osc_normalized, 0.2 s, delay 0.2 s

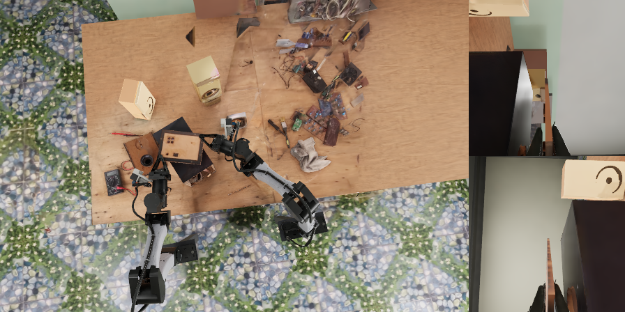R 458 65 263, 57 82 -1, 1 -3 -100, 6. L 405 243 259, 98 -18 0, 0 0 100, 7. Camera 157 -2 1307, 19 -4 -98, -20 -98 0

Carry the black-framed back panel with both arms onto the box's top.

[-0.003, 0.004, -0.002, 0.000, 0.000, 0.000, 1.00, -0.003, -0.005, 0.000, 0.000, 0.000, 0.000, 1.00]
